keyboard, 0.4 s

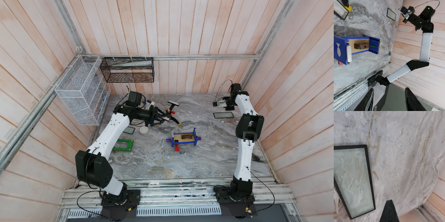R 437 818 703, -2 91 41, -5 -41 91, 0. L -22 606 440, 86 48 14, 45 -87 21, 44. Camera 880, 0 78 63, 100 0 0

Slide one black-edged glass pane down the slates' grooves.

-
